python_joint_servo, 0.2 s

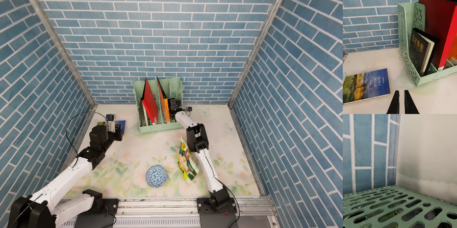R joints 22 156 135 -21 33 99, 657 -136 51, 78 -26 -57, -61 -10 -78, 91. L joints -16 61 38 2 -8 -3, 358 223 226, 92 -13 -36, -14 -99 0, 8. Camera -119 -56 899, 64 -2 -77, -1 -100 2
right.servo_j([0.386, 2.726, 2.357, -0.362, 0.571, 1.722])
right.gripper.move(0.091)
left.servo_j([-0.283, 1.067, 0.662, 0.038, -0.132, -0.052])
left.gripper.move(0.008)

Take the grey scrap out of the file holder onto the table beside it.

right.servo_j([0.376, 2.723, 2.343, -0.382, 0.487, 1.710])
left.gripper.move(0.009)
